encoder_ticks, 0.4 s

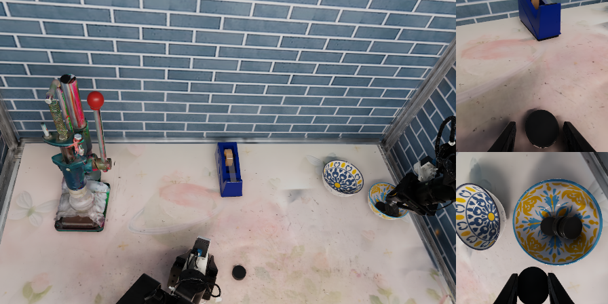R joints -20 119 102 -56 -16 15, 457 -428 112, 37 16 -92, -50 -80 -34, 33. L joints -35 117 29 64 -12 -5, 370 88 15, 85 -34 -39, -38 -93 -1, 52. Camera 3 194 888, 61 -19 -77, -12 -98 14
1820,3402,3213,1414,1863,2223,33,1649,3376,2383,2772,1913,1991,52

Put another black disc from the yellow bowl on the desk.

1820,3402,3213,1414,1863,2223,20,1596,3248,2266,2760,1873,1974,52
